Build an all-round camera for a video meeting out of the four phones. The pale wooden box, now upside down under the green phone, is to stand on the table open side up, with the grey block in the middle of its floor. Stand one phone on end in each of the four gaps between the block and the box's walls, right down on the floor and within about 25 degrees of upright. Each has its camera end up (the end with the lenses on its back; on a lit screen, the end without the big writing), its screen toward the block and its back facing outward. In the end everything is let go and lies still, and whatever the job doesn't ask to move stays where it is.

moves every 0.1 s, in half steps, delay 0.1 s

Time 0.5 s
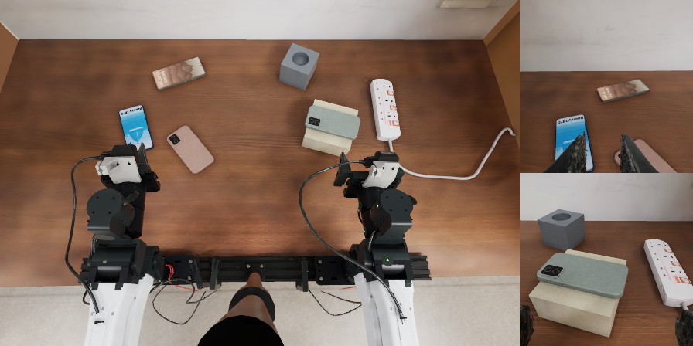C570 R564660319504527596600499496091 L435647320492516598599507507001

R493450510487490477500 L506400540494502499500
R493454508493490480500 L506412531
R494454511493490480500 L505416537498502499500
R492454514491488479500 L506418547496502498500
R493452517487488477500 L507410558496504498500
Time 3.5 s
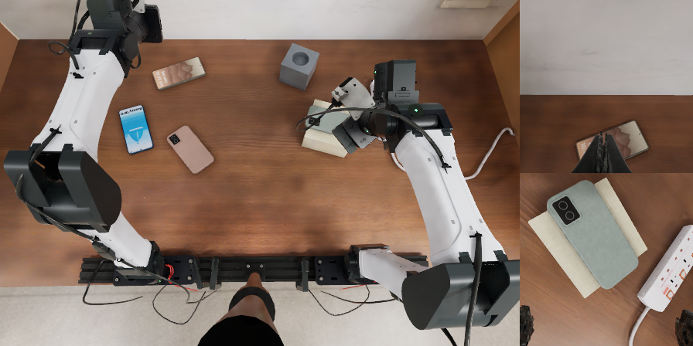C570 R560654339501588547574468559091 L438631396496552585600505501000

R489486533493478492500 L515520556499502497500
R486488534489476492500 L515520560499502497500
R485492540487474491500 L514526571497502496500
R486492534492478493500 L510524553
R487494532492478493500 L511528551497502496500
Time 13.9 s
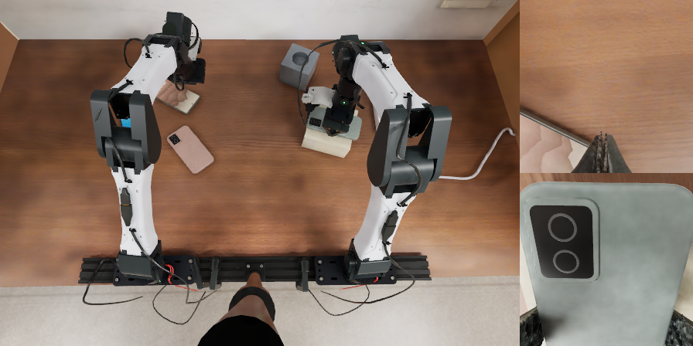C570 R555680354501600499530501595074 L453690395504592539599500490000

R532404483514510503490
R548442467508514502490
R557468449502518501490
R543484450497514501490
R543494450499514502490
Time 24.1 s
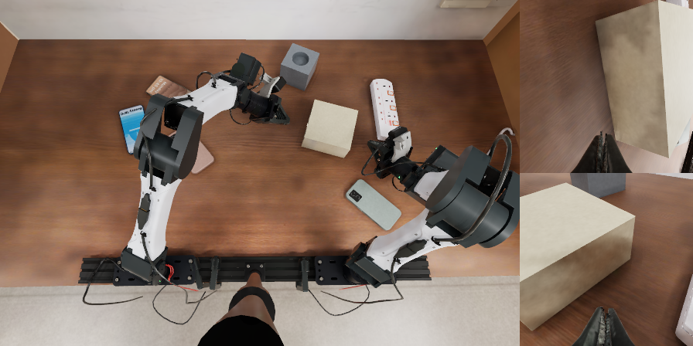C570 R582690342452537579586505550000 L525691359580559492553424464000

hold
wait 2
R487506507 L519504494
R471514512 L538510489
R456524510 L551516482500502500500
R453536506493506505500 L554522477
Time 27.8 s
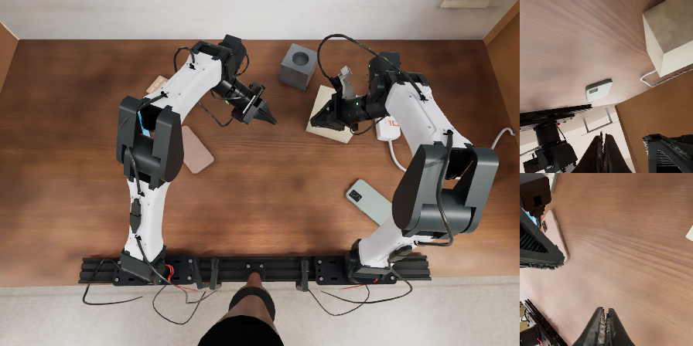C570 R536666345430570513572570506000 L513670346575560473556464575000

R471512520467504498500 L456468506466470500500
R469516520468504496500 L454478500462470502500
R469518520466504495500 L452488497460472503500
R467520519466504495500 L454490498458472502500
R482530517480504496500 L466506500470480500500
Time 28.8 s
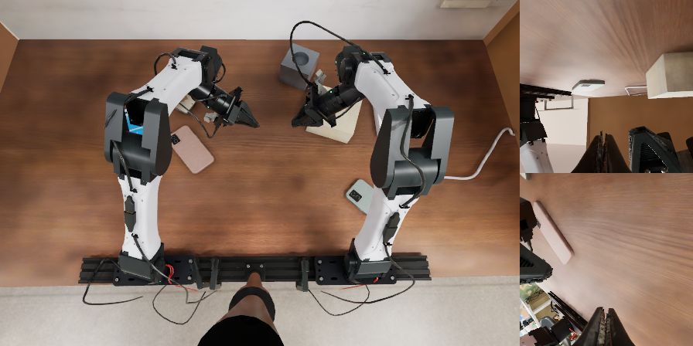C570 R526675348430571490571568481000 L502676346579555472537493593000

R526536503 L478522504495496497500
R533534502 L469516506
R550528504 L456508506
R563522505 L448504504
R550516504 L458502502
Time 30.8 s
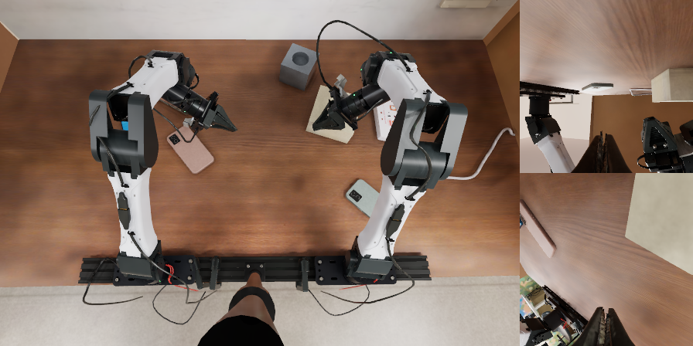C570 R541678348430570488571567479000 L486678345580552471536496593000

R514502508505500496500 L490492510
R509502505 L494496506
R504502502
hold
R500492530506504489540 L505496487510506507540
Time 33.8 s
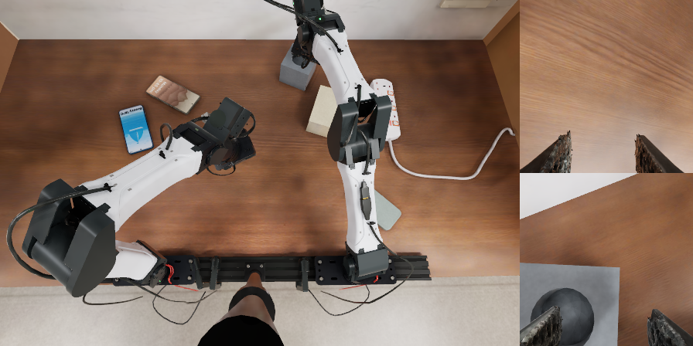C570 R544674408523582552591500458054 L494677328528589536588461527040

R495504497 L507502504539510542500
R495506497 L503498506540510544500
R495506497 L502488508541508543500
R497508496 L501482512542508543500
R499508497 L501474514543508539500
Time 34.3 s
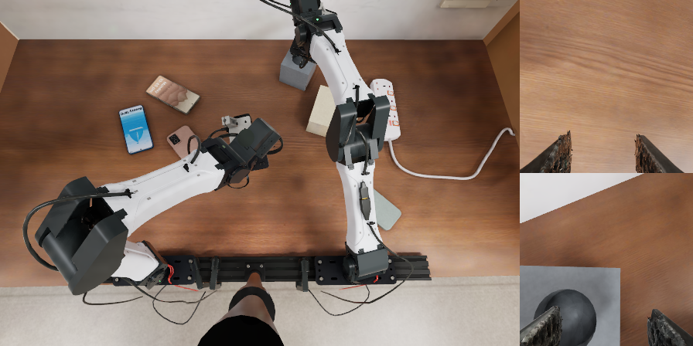C570 R544673408526581553590500456054 L498678327509584553598483510040

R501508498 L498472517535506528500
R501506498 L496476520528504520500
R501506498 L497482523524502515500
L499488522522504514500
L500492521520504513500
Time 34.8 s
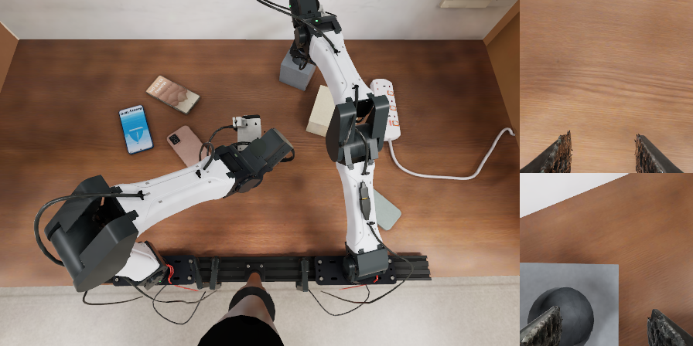C570 R544675407526582552590499456054 L498676330501577564600495505040

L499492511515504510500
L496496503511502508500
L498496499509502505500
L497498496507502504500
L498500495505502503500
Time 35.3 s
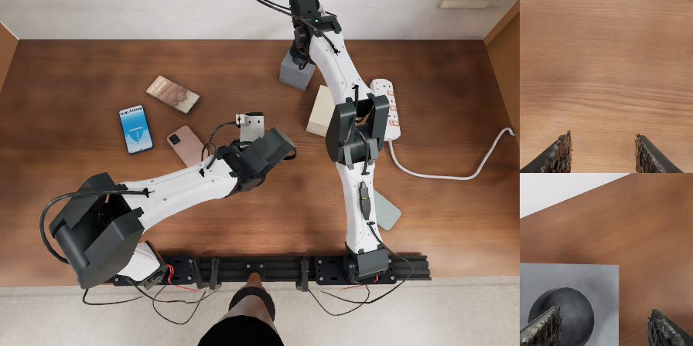C570 R544675407526581552590499456054 L498675333500573568600498503040

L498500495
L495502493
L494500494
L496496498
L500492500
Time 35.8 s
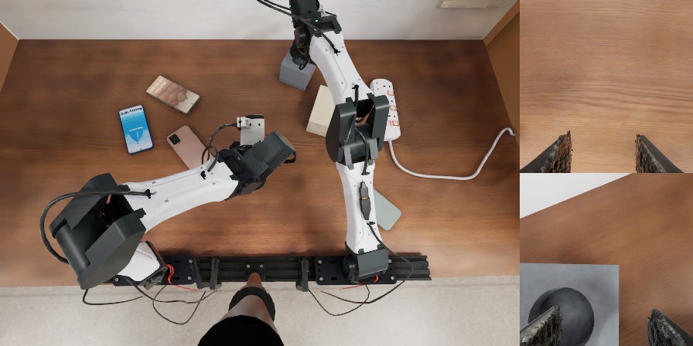C570 R544675407526581552590499456054 L498676332498572569600500502040

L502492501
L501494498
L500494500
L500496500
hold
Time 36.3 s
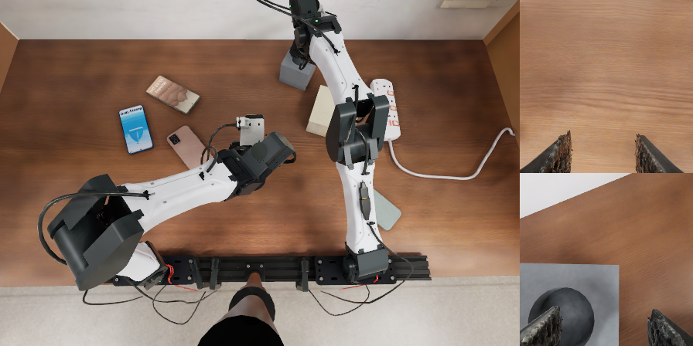C570 R544675407526581552590499456054 L498675332499571570600500502040

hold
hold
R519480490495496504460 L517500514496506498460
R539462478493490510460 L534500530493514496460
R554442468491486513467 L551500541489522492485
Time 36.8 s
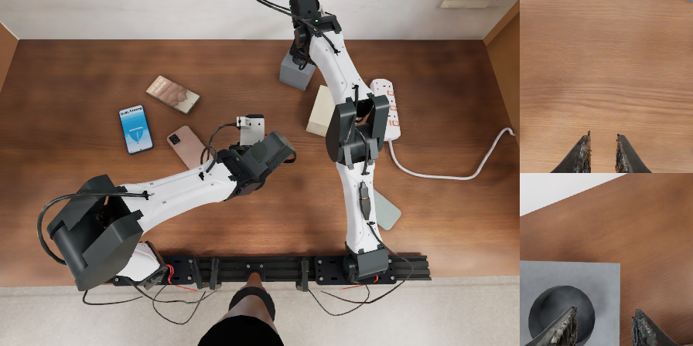C570 R544676406524584549591499458015 L499675333501572570600499499000

R555428473495490513486 L549500540489520492500
R551410469498488517500 L546508536488524493500
R540416456496482520500 L550514534487528495500
R540420447492480523500 L554518539485530494500
R532432458497484519500 L545516531487526495500
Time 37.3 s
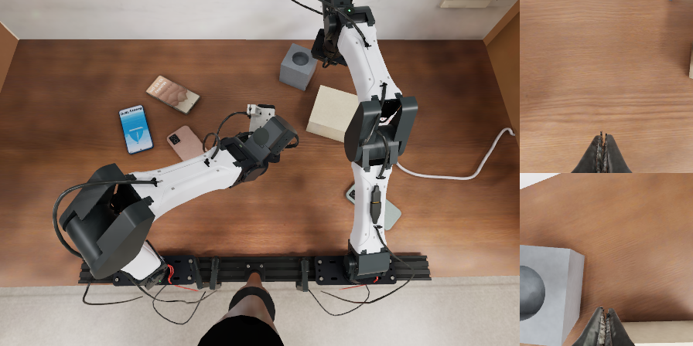C570 R555669399514590542592503462000 L506676338512575565599496487000

R535448457497482523500 L548514533488528493500
R539464446494480528500 L552514538489532492500
R541468441490480531500 L555514541491534491500
R548476442495482534500 L551516539491538491500
R544484444502482535500 L552514538491540491500
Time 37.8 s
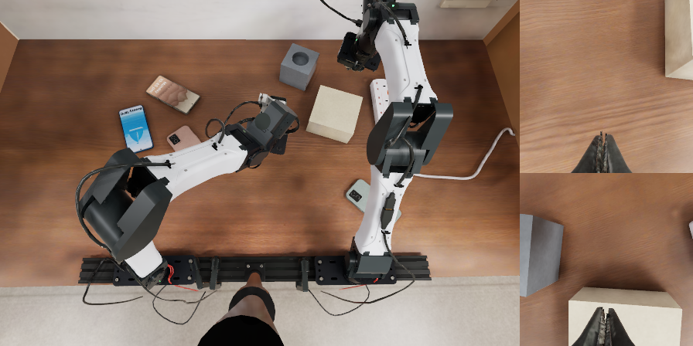C570 R567666388498594534593514467000 L513678344524578558595492471000

R540490447503480536500 L551512539492540489500
R538496448506480535500 L550510538495540488500
R535500448510480535500 L548508537496540486500
R533502447512480536500 L546508536498540487500
R519488465513484527500 L538504527497530489500
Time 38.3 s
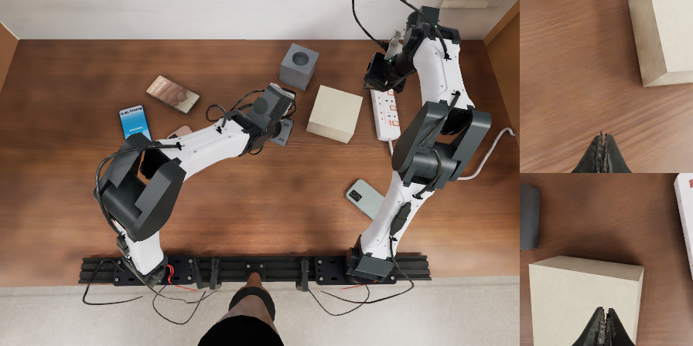C570 R580674375473592529589535472000 L520681352541577548586486450000

R516486463518484526500 L533504527499530488500
R517490457521484525500 L534502530500532487500
R523498442521484528500 L534502539501534485500
R521492457520488522500 L527504530499528488500
R512492457524486522500 L528502529502530488500
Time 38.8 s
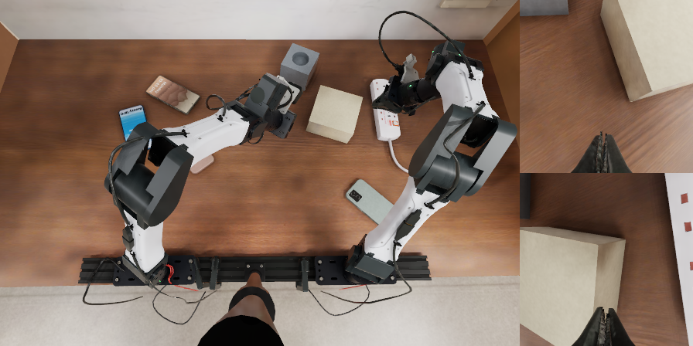C570 R586679365459586530584549477000 L524682356551575542576483438000

R504492450529484522500 L528500531506532485500
R505498437531484526500 L528500536507536483500
R504488459526488519500 L521502528502528488500
R491504484522490514500 L521500528506532485500
R481522501518492512500 L523496533510536482500
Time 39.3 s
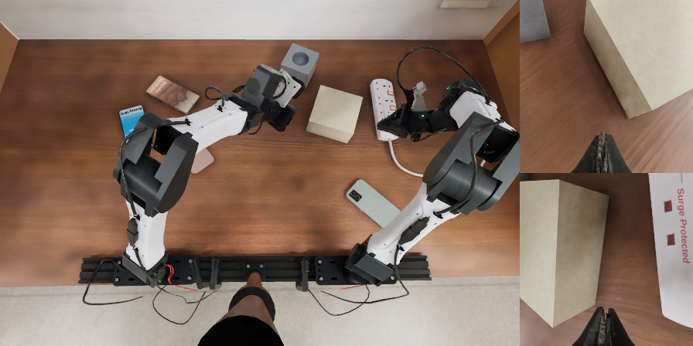C570 R589686354446576536578562487000 L528682361563570535563481425000

R478526499513496514500 L519498533510534482500
R480514498507498513500 L515500535512538482500
R485504499503498511500 L515496535516544479500
R490500501502498508500 L513494539521548475500
R492500502502498508500 L507494538521548473500
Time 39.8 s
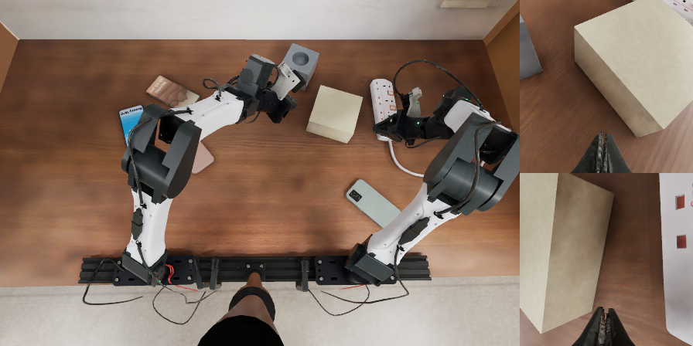C570 R587689353443573539576564491000 L529681367574561528547484413000

R492500502502498508500 L503496531524548472500
R492500502502498508500 L501494528527550471500
R495500502502498505500 L493510517525548470500
R496500503 L489522508521546473500
R499498502 L489524499513536480500
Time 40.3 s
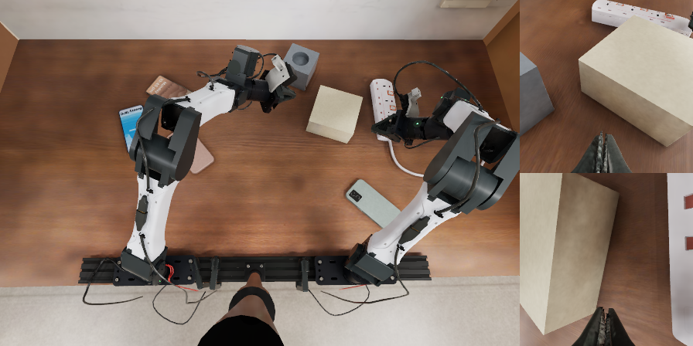C570 R586689353441570539574567492000 L528683375588545516520495402000

L504520493509526484500
L513512493508520486500
L517514493504514488500
L515522492500512491500
L515524492497512494500
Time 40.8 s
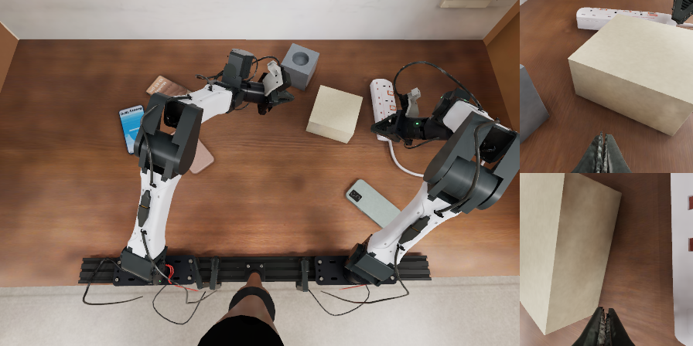C570 R586689353440570539574567493000 L528685375591539511512501401000

L514528492494512494500
L516526491497512494500
L517520489497510494500
L516514491497510494500
L511512492497508494500
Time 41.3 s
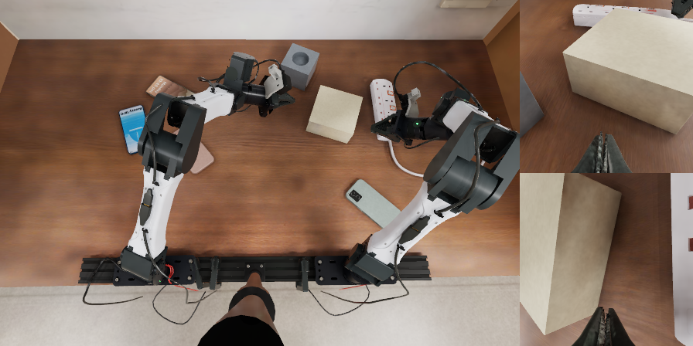C570 R586689354440570539574567493000 L529687374592539510510501401000

L508514493496508495500
L508514493494508494500
L507516492493508496500
L506512494495506497500
L505502496497504496500
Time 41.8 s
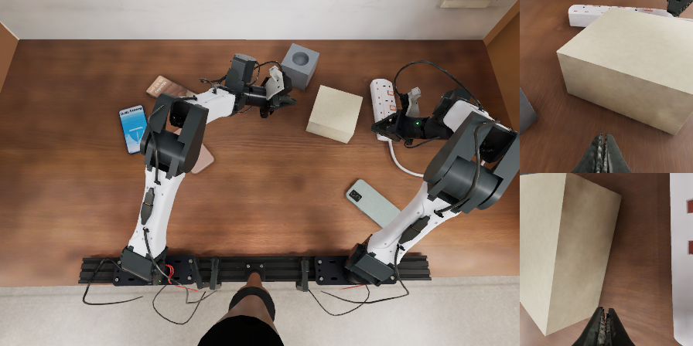C570 R586689354441570539574567493000 L530689374592538508508500400000

L503496499
L503496499
hold
hold
hold
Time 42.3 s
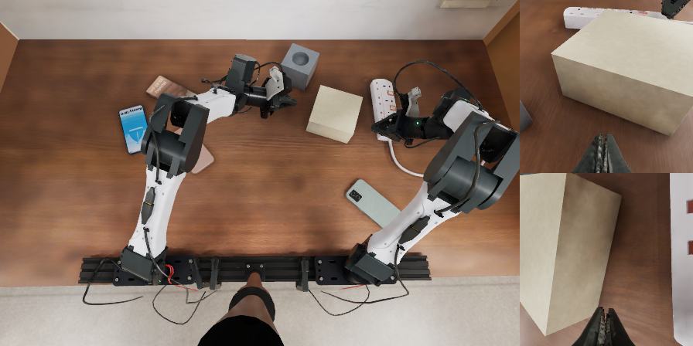C570 R586689354441570540574567493000 L530689373593536506506499400000

R480500507501500498500 L516510495
R462500516504498497500 L533516489
R448508513 L547524480
R436516504 L550530479496498503500
R445510497494504503500 L541522483495496504500
R454500496494506503500 L531516489495494504500
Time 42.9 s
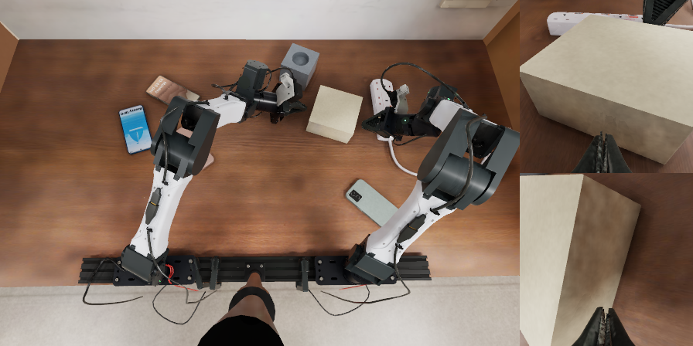C570 R578692358441570540575566496000 L540692368594535502503499400000

R459488491494506503500 L529500488498494504500
R459478491497506501500 L530492482501494503500
R458474493 L529490475
R450472491 L534488462
R449454493500498509500 L532458458
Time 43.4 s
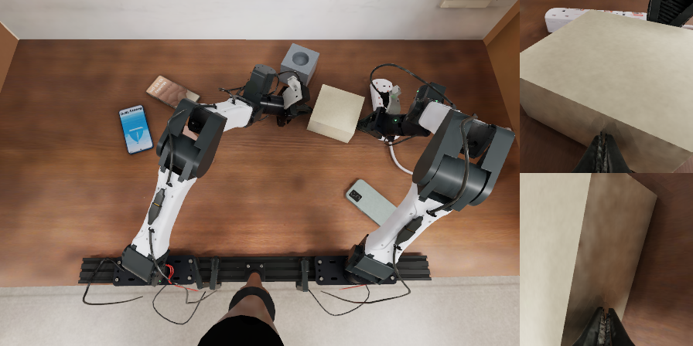C570 R576693358446574540577562490000 L543693369593536508508500400000

R449438493501496512500 L532426458
R452416497494502519500 L532402458487506502500
R455398507490510527500 L533382461479508500500
R448390515489516528500 L524370465479504497500
R440392513487518529500 L514362466479502493500
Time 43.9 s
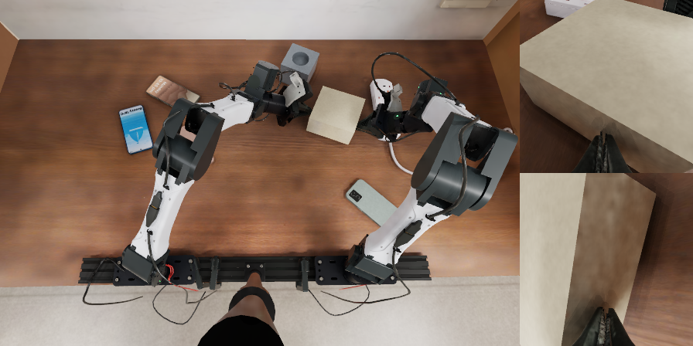C570 R575688355446577534574563477000 L542690367589545505513486402000

R428402507483516532500 L504368463477500492500
R421410507480516532500 L498372465477498492500
R419420506478516531500 L494384465475498491500
R420424504478518531500 L493390462473498490500
R420430504477518531500 L492398459473498492500
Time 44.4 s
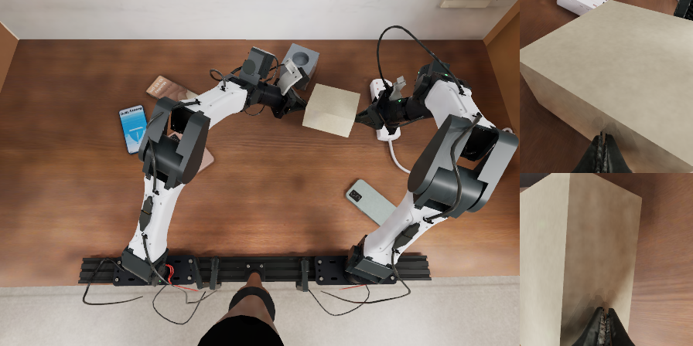C570 R570678355443577527563563454000 L536680365586550504524465409000

R421434503477518531500 L493404455471500491500
R421436503476520528500 L492408457471500491500
R422442501474520527500 L492408457470498488500
R420444500471520528500 L492406459471498487500
R423446499472520526500 L492404457472498485500
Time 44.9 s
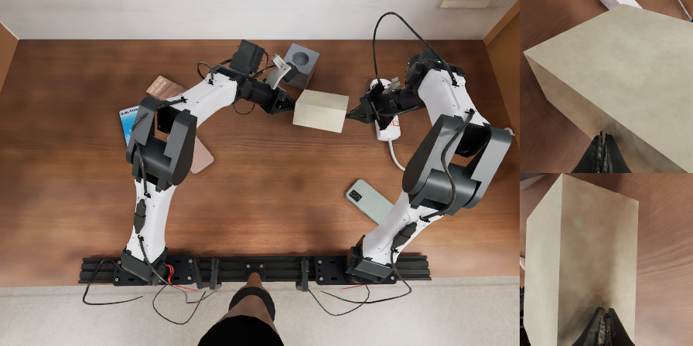C570 R561672354439577518548554430000 L527677363583556500538444426000

R423454499471520525500 L491406454469498486500
R424460497468522526500 L491412454469498486500
R424464497466522525500 L491416454467498485500
R424470497464522524500 L490418456468498483500
R425476496463522523500 L489420458468498483500
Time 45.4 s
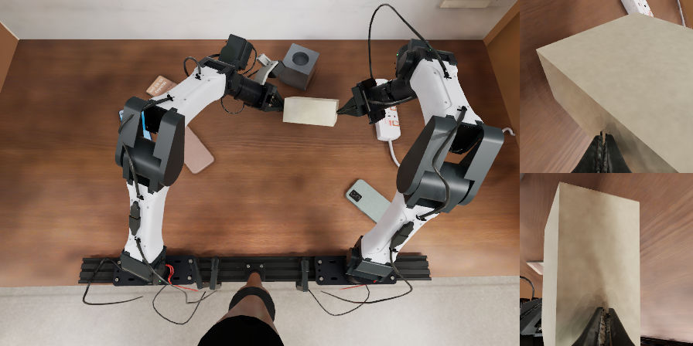C570 R555668353438577512535541416000 L520674360582558496546431445000

R423480495461522522500 L487418457471498482500
R426484494461522522500 L488422459471496482500
R426486494462522520500 L488424459471496482500
R426492494460522519500 L487434457467496482500
R424496493458524518500 L486444454467496482500
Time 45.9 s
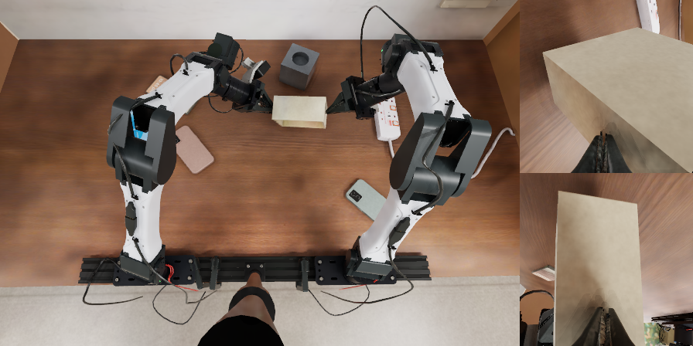C570 R547667352436577502519519404000 L512673357581557491553420471000

R424500493458524518500 L485452456467494482500
R425502491457524516500 L486460454465494481500
R425504491457524516500 L486462454462494482500
R425506491457524513500 L485464456463494480500
R437516491467516514500 L498480462476498480500
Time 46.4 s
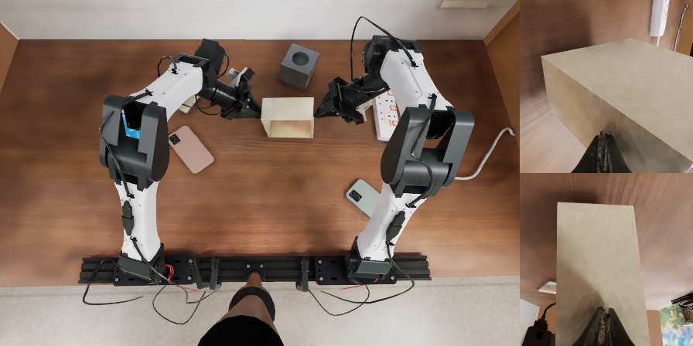C570 R540670351435576494506497400000 L505675354583555487555417494000

R449526493481510515500 L509498466485502481500
R460528494490506515500 L519504469493506483500
R462532486490502515500 L521508470496506482500
R465532481487500516500 L519508474493506483500
R469530481489498517500 L515508472491508484500
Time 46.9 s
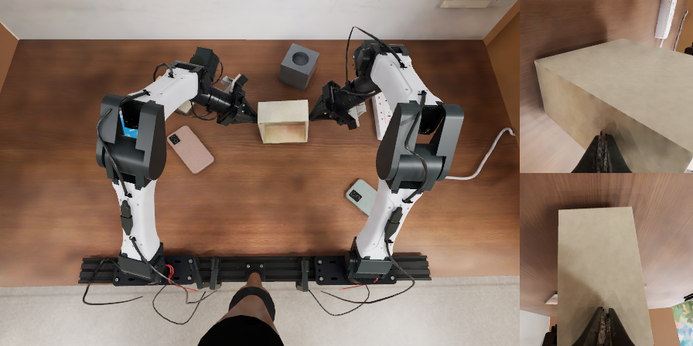C570 R538676352436576493499490401000 L502680353584553488554416500000

R480524482491498516500 L507506474492508485500
R488520484491498516500 L499510477494508485500
R503512486494498515500 L481508481497506489500
R519506490495498513500 L464508483497504494500
R516502491496498512500 L469506486497504496500
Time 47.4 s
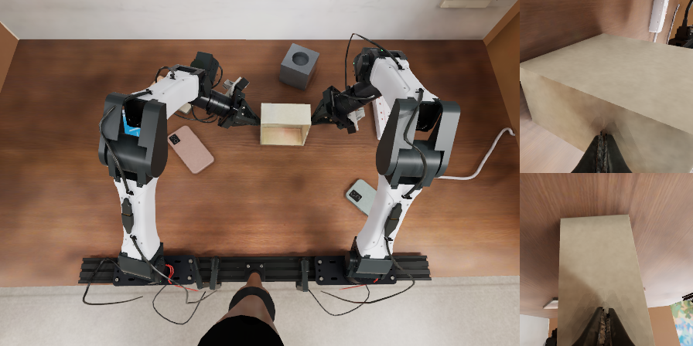C570 R539680351433574490500486401000 L503681352586548484548413500000

R526498498501500507500 L461502492
R529490502 L459496496
R531488501 L459490500
R529490502 L463488505506500497500
R522494501 L469488506508500498500
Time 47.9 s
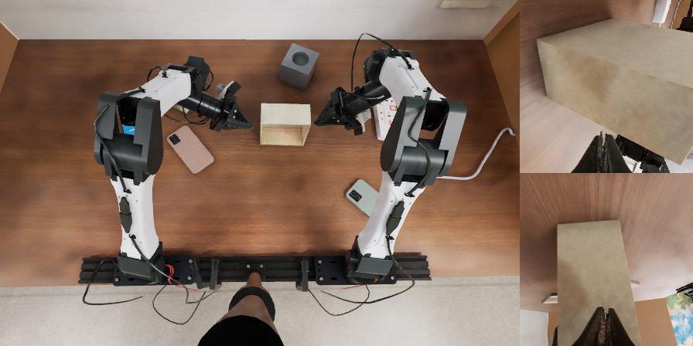C570 R544679351431571489501485401000 L497681350586547481548412503000

R521496500 L473488504506500497500
R521496500 L471488503
R521496500 L471486503
R521498500 L473488504
R516500500 L479490505
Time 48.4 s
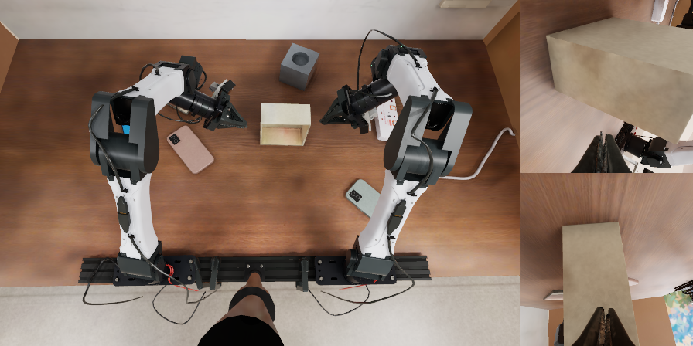C570 R547677351430571489501486401000 L493680350587547482548412502000

R512502499 L485492503
R508504498 L487494502
R506504497 L487494502
R506504497 L487494502
R506504497 L487494502
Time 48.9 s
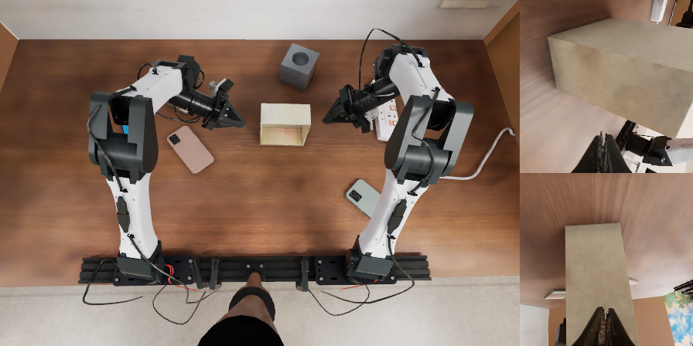C570 R548677351430571490501487401000 L492679350587546482547412501000

R506504497 L490496501
R505504496 L495496502
R502504496 L498496499
R502504496 L499496497
R500504496
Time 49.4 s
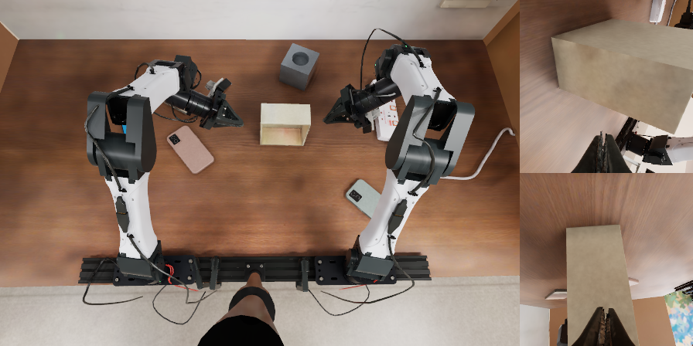C570 R549677351430571490501486401000 L491679350587546483547412500000

R499502497
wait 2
R494498511506490489540 L502498480508502515540
R488494523516480479540 L505500462514502528540
R491492538526474469537 L502494454519500540523
R490490547531470464515 L502488458523498546500
R496494553532470463507 L499486463524494547500
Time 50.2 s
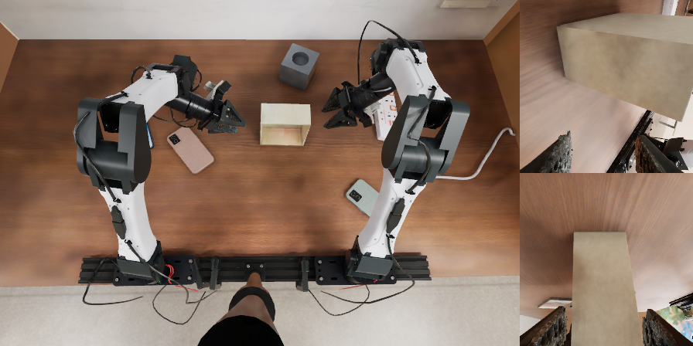C570 R548677354438578488508491401051 L491677346582556487556417493040

R503496556532470463500 L494488465523490549500
R503500556532470463500 L491486466523486549500
R503498558533470464500 L491482466526484548500
R502494560534470462500 L492482468530480546500
R501490562534470462500 L491484470531478544500
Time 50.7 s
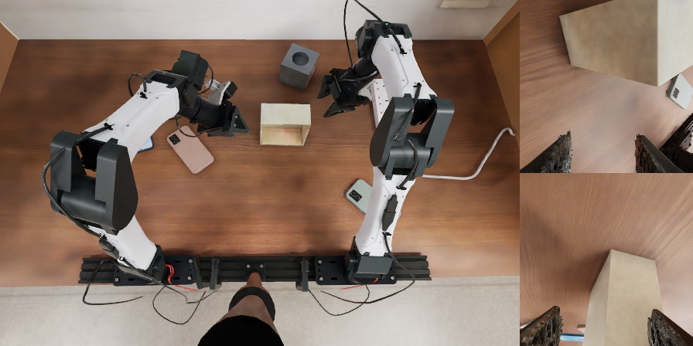C570 R548677365460592496528508404054 L492669338563577504576439479040

R498488563533468461500 L494492474532476542500
R498488563532468463500 L495498477534474541500
R497486564532468463500 L500512484535472540500
R497484564533468461500 L502520492536468538500
R496480566533468461500 L505534503538466534500
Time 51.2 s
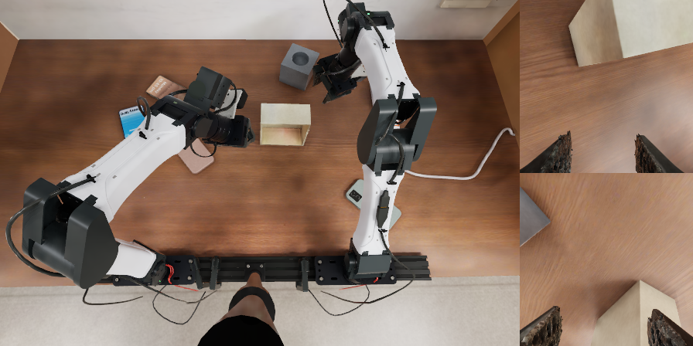C570 R547676376480598508549516414054 L496666332546584528588461473040

R496478566533468461500 L507544508541466534500
R495478568533468461500 L505560512541466534500
R496478566534468459500 L502572513541466534500
R493476567532468458500 L496572512542466532500
R492474564530470457500 L488570509543466530500
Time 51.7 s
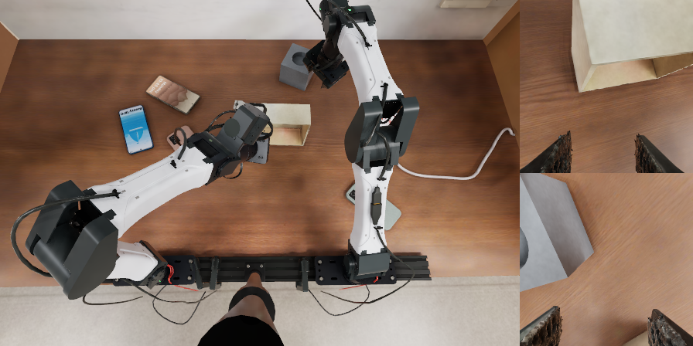C570 R545674386497597522567519428054 L504673332532579553594478475040

R492476569530470457500 L480550507546466525500
R493478567530470457500 L474536506547466523500
R495480563527472458500 L469522506546466520500
R497482555524476461500 L469510506543468517500
R496482550521480466500 L469502506538472514500
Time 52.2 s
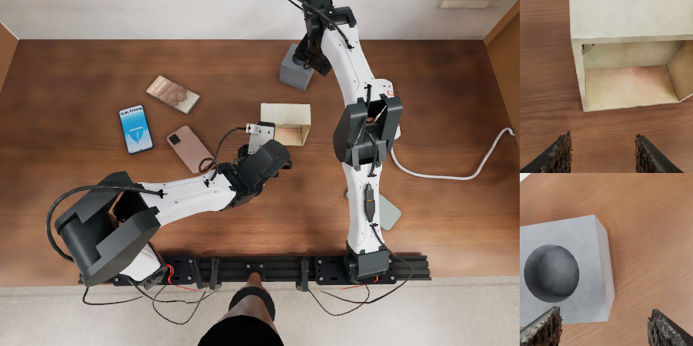C570 R543673399515590541584511447054 L507680334517561578598493484040

R496480532513488475500 L470502502526476512500
R499484527512492482500 L470506504520480513500
R500486525513494484500 L477506505518484510500
R498490524512494486500 L479508505516486509500
R498502517508494486500 L480510503513488509500
